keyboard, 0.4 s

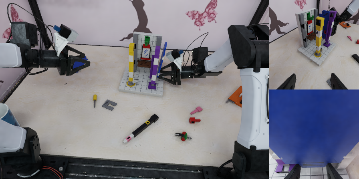R 135 489 622, -95 25 19, 20 0 98, 43. L -172 352 520, 83 31 47, 49 1 -87, 58. Camera 543, 2 69 72, 100 -3 0

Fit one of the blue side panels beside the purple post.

R> x43
